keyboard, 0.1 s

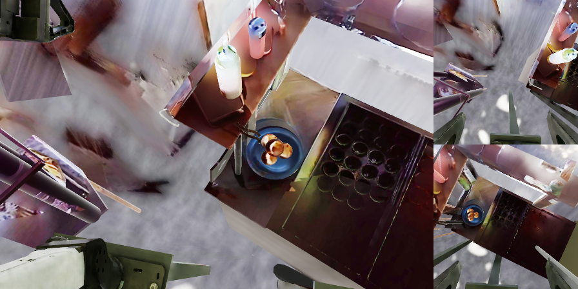R 303 262 177, 7 88 47, 99 0 -14, 92. L -237 250 258, 7 88 46, 99 0 -15, 92. Camera 827, -8 92 38, 100 9 0

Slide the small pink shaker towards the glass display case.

R> a6 f6 w4 q1
